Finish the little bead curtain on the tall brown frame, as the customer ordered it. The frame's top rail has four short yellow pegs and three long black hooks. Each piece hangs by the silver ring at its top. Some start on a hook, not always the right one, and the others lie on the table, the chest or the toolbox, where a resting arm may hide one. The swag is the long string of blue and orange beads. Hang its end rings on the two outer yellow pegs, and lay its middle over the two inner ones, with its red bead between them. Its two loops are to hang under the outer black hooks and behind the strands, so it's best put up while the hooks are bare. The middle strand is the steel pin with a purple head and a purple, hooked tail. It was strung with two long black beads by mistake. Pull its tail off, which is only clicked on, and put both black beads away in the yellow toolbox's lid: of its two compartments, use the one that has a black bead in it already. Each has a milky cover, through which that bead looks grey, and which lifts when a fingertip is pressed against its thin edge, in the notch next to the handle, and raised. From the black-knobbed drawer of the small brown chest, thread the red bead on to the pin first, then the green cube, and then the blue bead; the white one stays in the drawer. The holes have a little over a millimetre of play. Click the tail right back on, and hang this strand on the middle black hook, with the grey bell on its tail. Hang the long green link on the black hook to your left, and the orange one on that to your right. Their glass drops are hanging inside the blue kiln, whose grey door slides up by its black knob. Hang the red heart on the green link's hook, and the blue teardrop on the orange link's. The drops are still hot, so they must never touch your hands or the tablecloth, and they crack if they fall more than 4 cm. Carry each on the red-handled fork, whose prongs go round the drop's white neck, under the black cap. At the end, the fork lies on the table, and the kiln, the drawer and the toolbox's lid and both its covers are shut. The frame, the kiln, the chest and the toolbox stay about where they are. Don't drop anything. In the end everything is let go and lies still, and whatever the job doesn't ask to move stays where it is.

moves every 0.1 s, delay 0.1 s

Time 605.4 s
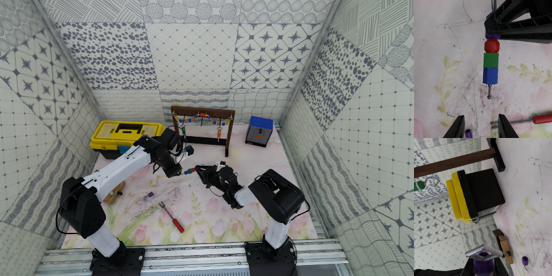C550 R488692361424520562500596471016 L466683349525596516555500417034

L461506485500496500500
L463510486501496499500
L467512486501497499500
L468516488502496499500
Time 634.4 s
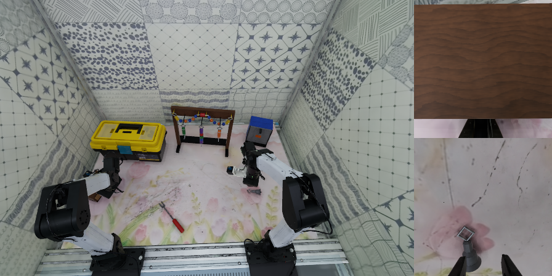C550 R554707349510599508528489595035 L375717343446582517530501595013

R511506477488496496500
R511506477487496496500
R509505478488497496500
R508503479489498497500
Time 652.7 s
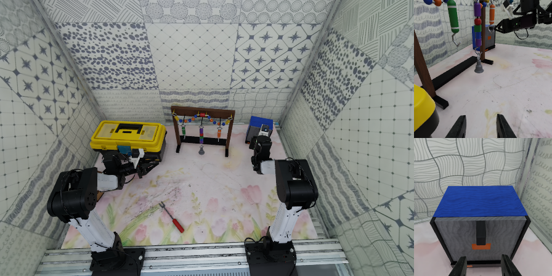C550 R574686409526527593596499473034 L440687367590509542543499410031

R499493500
R500493500
R500492500
R500492500
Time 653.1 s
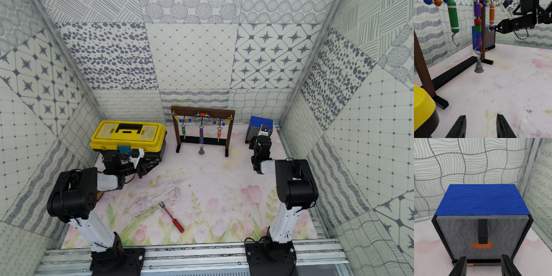C550 R573687409525527593597499474034 L440687367590509542543499410031

R500493500
R500497500
hold
hold
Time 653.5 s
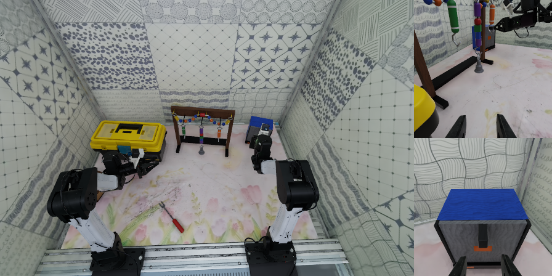C550 R573685409525526593597500474034 L440687367590509542543499410031

hold
R502503507
R504504514
R505506518
R505515515
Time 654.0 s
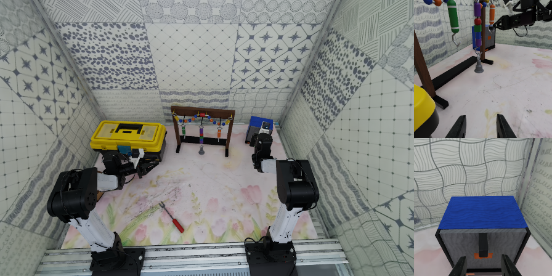C550 R574681411526523594596501474034 L440687367590509542543499410031

R503523511495499500500
R502523509495499500500
R502521509495499500500
R502520509496500500500
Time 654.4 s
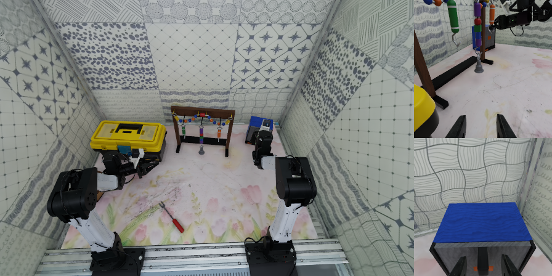C550 R575682415526522594596501474034 L440687367590509542543499410031

R502522509495500500500
R502523508495500500500
R502522506495500500500
R501521503495500500500
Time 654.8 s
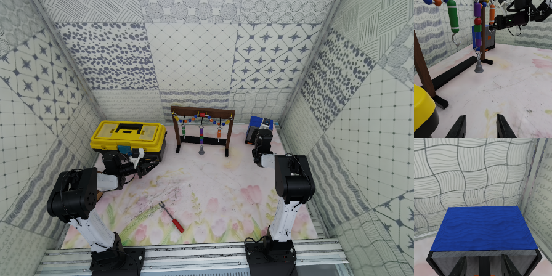C550 R576682418526522594596501473034 L440687367590509542543499410031

R501521501495499500500
R500521501495499500500
R500521501495500500493
R500521501495500500493
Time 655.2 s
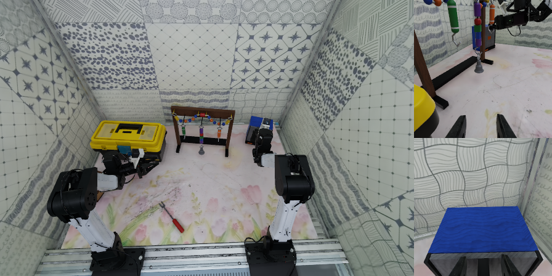C550 R576682418525523594596501474033 L440687367590509542543499410031

R500518500496500500486
R500511499497500500486
R500503499499500500487
R500500500500500500490
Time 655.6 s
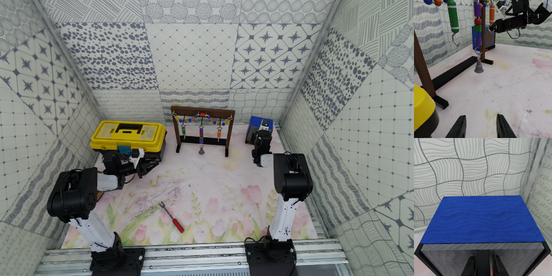C550 R576687418525526593596500474014 L440687367590509542543499410031

R500500500500500500492
R500500500500500500492
R500500500500500500495
hold
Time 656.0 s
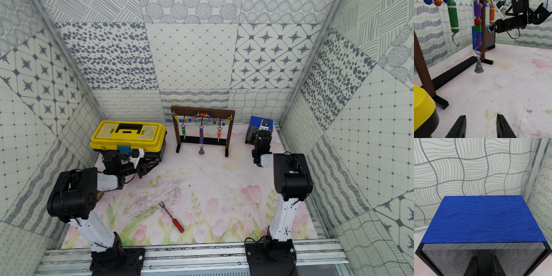C550 R576687418525526593597500474012 L440687367590509542543499410031

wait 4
R500488499
R500476499
R500464499
R500453499
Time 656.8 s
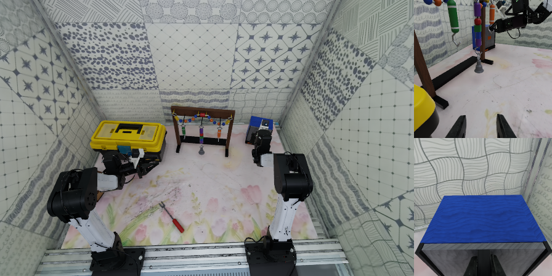C550 R576687418525528593597500474012 L440687367590509542543499410031

R499442499
R499437499504500499490
R499436498504500499490
R499437498504499499490
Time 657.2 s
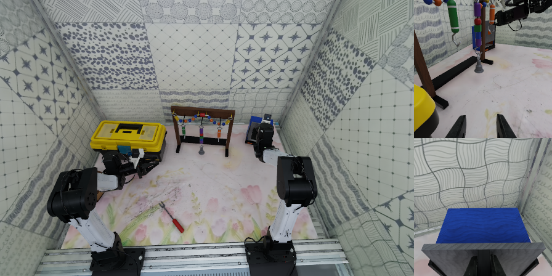C550 R576678418525531592597500474012 L440687367590509542543499410031

R499441498505499499490
R498446498505499499490
R499453497505500499490
R499456497505500498490
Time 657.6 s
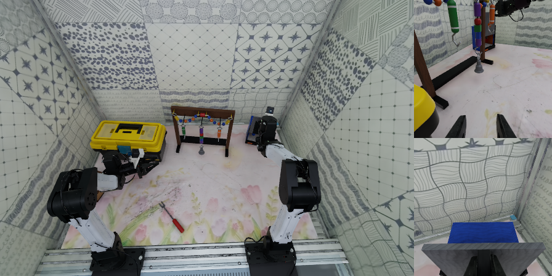C550 R576668419525531592596500474012 L440687367590509542543499410031

R499461497505500498490
R498465497506499498490
R498468497506499498490
R498469497506499498490
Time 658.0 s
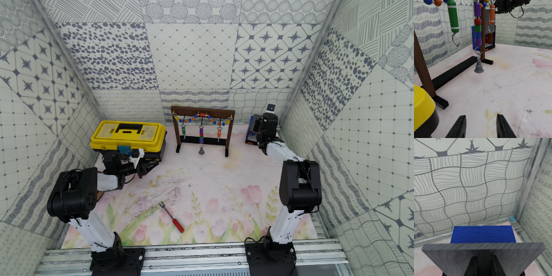C550 R576665419525532592596500474012 L440687367590509542543499410031

R498469497506499498490
R498469497506499498490
R498472497506499498490
R499478499505499499490
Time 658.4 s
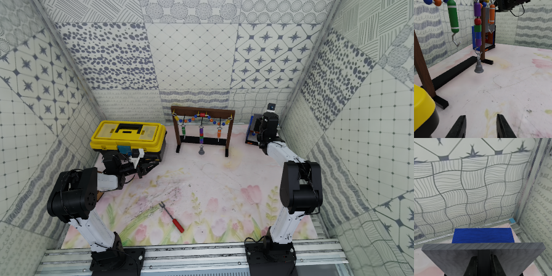C550 R576662418525530592597500474012 L440687367590509542543499410031

R500485500504500499490
R500488501504500499490
R499488501504500499490
R500488501504500499490
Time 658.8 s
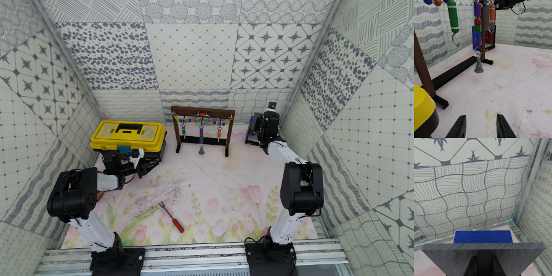C550 R576661418525530592597500474012 L440687367590509542543499410031

R501489501504500499490
R501490501503500499490
R500492501
R500494502
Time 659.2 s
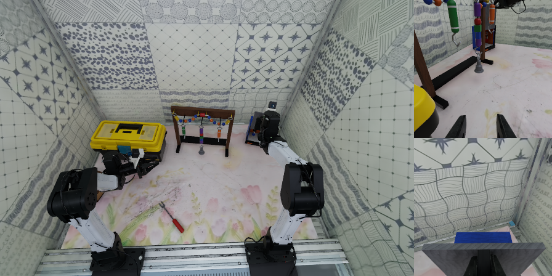C550 R576660418525529592597500474012 L440687367590509542543499410031

R500495502
R501495501
R501496501
R500497501
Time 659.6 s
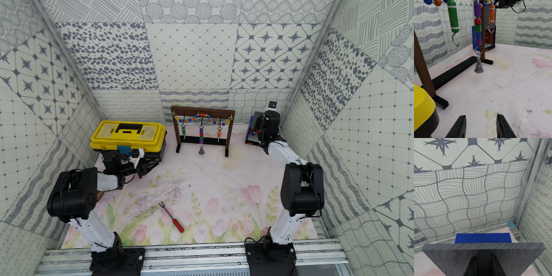C550 R576659418525528593597500474012 L440687367590509542543499410031

R500497501
hold
hold
hold
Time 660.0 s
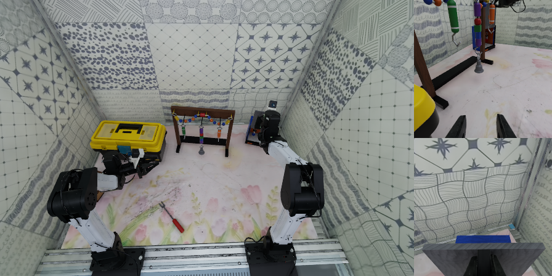C550 R576658418525527593597500474012 L440687367590509542543499410031

hold
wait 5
R500502500500500500515
R500502500500500500515
R500503500500500501513
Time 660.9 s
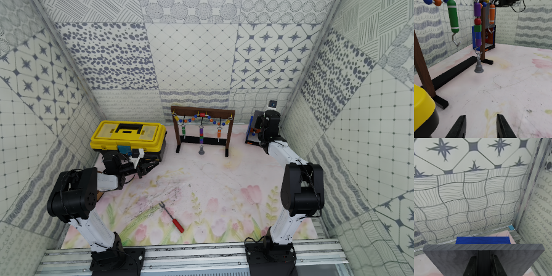C550 R576655419525524594597499475019 L440687367590509542543499410031

R500517498495501503500
R500532498491501504500
R500535499489501504500
R495532485490501504506
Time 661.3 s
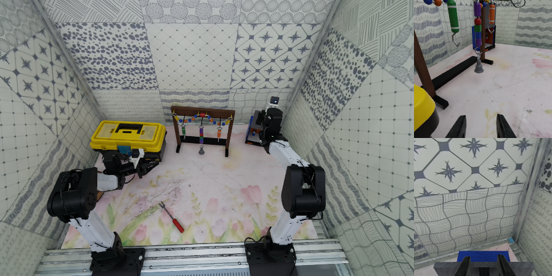C550 R576649419525518595597500475026 L440687367590509542543499410031

R488526472491500503506
R490520472493500502500
R481508470496497501500
R475504471499495501500
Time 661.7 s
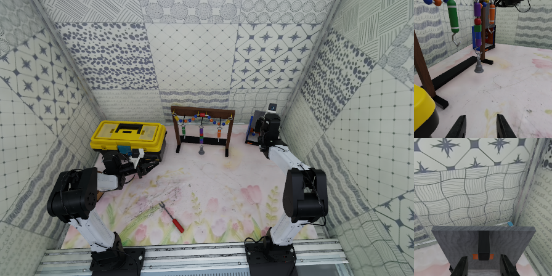C550 R574657412524526593597499475031 L440687367590509542543499410031

R474511471498494501500
R471516472498493501500
R470515473499493500500
R469515472499492500500
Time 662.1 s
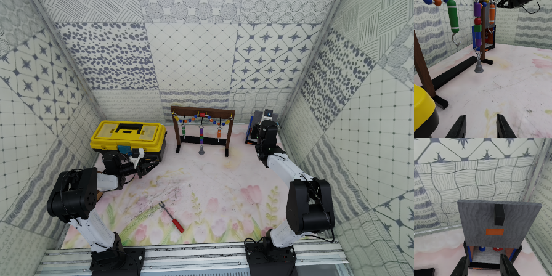C550 R567660403518529594598498481031 L440687367590509542543499410031

R467512471500492500500
R468510471501492500500
R469510472501492500500
R470512472500492500500
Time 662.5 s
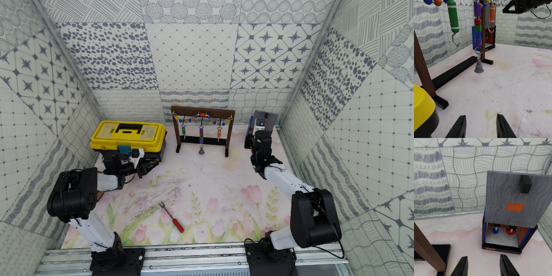C550 R556665393509531595600498491031 L440687367590509542543499410031

R471513472500493500500
R471513472500493500500
R471514471500493500500
R471514471500493500500
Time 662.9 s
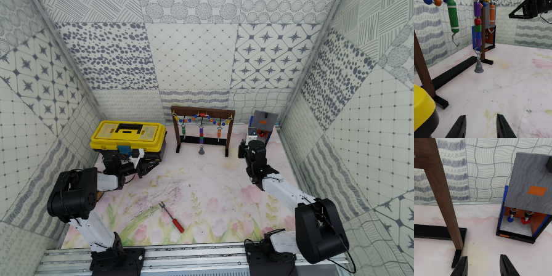C550 R546669384500533595600497501031 L440687367590509542543499410031

R472513471500494500500
R472514471499494501508
R473514471499494501509
R474515471499494501505
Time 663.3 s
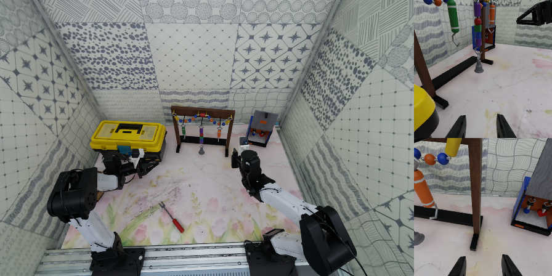C550 R536673375492534594599496510037 L440687367590509542543499410031

R474517471499494501500
R473517470499494501500
R475516472499495501500
R475515471499495501500
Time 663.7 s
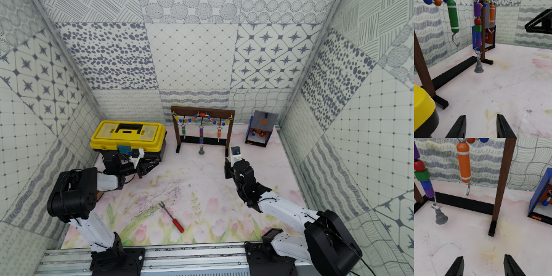C550 R526678365482536592598496520040 L440687367590509542543499410031

R475515471499495501500
R476515472499496501500
R476516472499496501500
R477516472499496501500
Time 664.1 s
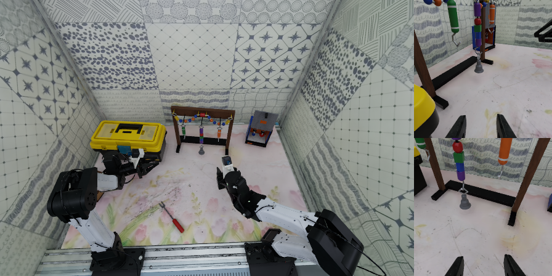C550 R516682355474537589595496529040 L440687367590509542543499410031

R477518472498496500500
R477520472498496500500
R477522472498496499500
R478523473498496499500
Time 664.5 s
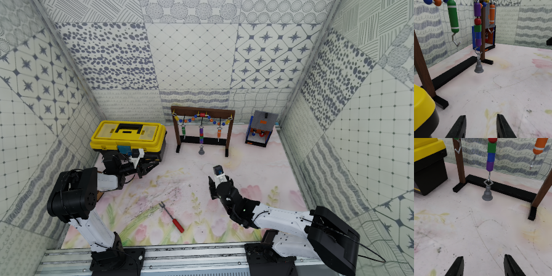C550 R506686345466538586592497538040 L440687367590509542543499410031

R478522473498496499500
R477521472498496500500
R478520473498496500500
R478520473498496500500
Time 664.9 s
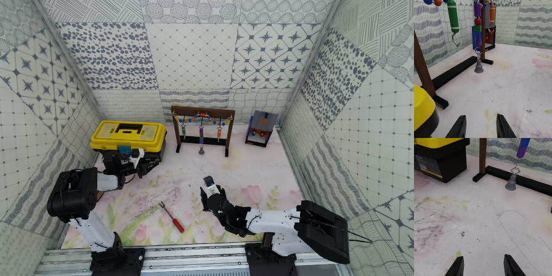C550 R497691335459540582588496546040 L440687367590509542543499410031

R477519473498496500500
R476517474498496501500
R473514474498496501500
R471510475499496503500
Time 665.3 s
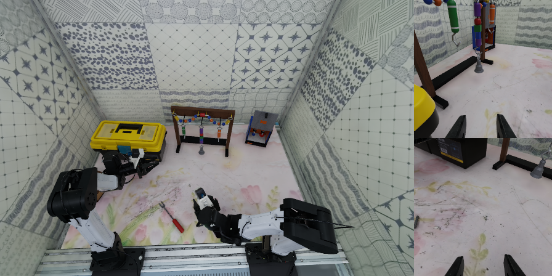C550 R489698325453544577584495554040 L440687367590509542543499410031

R470509475499496503500
R471512475499496502500
R472512475499496502500
R474512476499496502500
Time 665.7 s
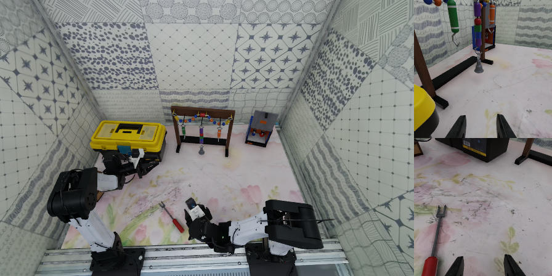C550 R479702316447545572579496561040 L440687367590509542543499410031

R482508484
R485507487499499501500
R487506489500499501500
R487507488500498501500
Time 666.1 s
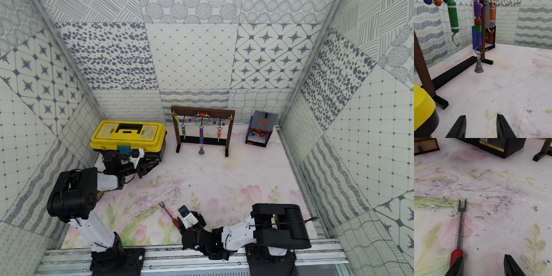C550 R473705309443546568576498565040 L440687367590509542543499410031

R490509489
R492508491500499500500
R492506493
R493505494500500500500
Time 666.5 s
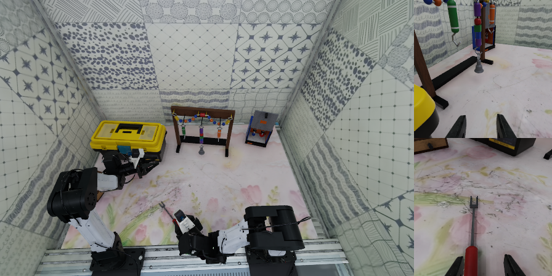C550 R470707306441546566574499567040 L440687367590509542543499410031

R493505494
R494506493500500499500
R496507494
R499507496
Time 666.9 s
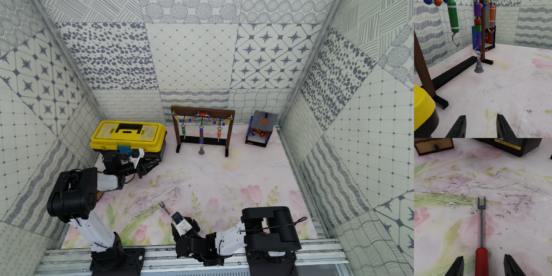C550 R467707304439545565573500568040 L440687367590509542543499410031

R501507498
R502506499
R502506500
R502507500
R502507500
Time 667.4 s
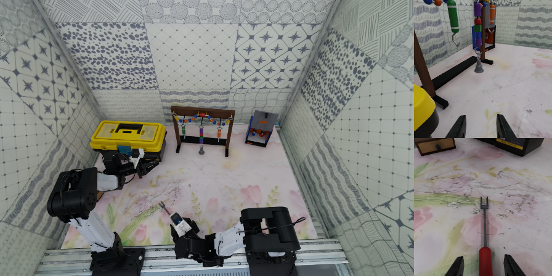C550 R466707303439545565573500569040 L440687367590509542543499410031

R502506499
R502503500
hold
hold
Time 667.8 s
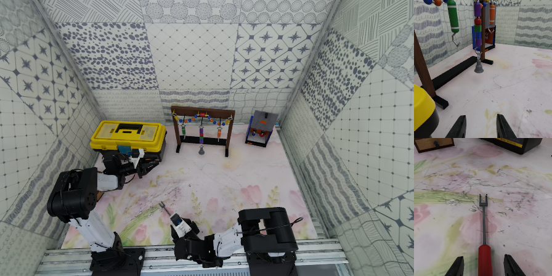C550 R466708303440546566573499568040 L440687367590509542543499410031

hold
hold
hold
R499509502
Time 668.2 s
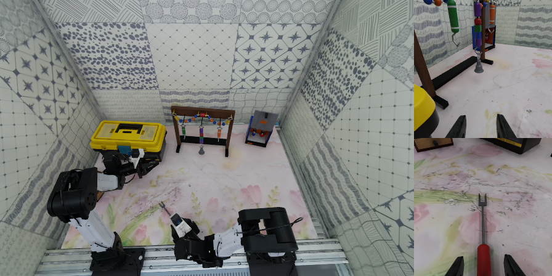C550 R467708303440546566574498568040 L440687367590509542543499410031

R499516504
R498519505501500500500
R497514505
R496508505501499503500
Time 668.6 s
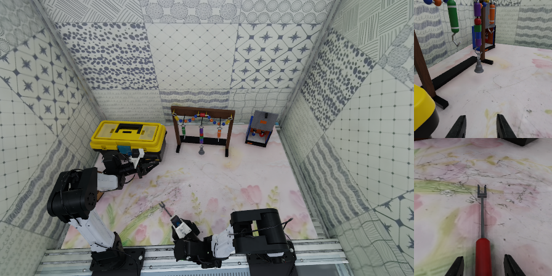C550 R467714303442548566573496568040 L440687367590509542543499410031

R496505505501499504500
R496505505501499503500
R497506504
R498506504
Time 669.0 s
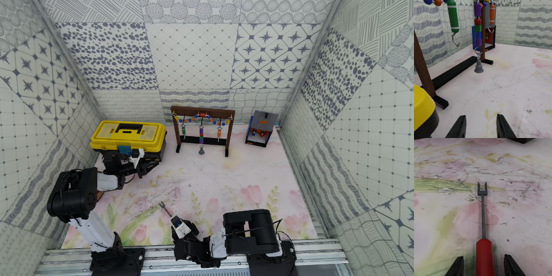C550 R466717304441546566574497567040 L440687367590509542543499410031

R497506504
R497504503
R498501502
R497499501
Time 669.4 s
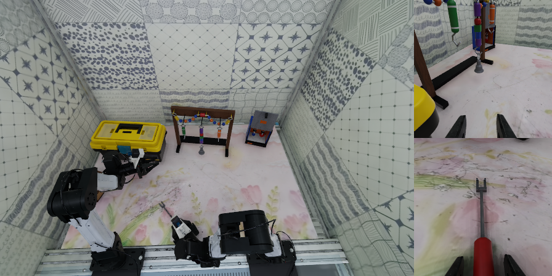C550 R466720305441546567574497567040 L440687367590509542543499410031

R498499501
R498499501
R498499501500498500493
R499500501500498500493
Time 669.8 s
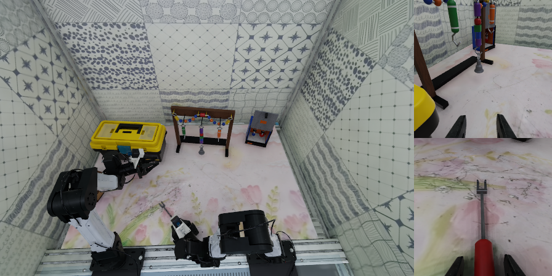C550 R465719305441545567574498567038 L440687367590509542543499410031

R499501500500498500486
R500501499500499500486
R501502499500499500486
R502502499500500499487
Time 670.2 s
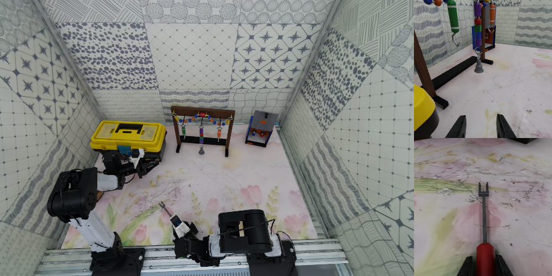C550 R465719305440545566573498568020 L440687367590509542543499410031

R502502500500500499489
R503502500500500499493
R503502500500500499493
R503502500500500499493
